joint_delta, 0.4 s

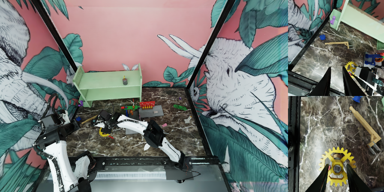R joints 65 134 119 -44 -10 -17, 213 231 99, 6 52 -85, 100 -9 1, 40. L joints 32 44 59 -67 14 -3, 191 374 233, 63 11 -77, 43 -87 23, 25. Camera -106 -46 891, 63 -2 -77, -1 -100 2

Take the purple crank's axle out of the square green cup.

R494436478464501494501 L518579442737543518499
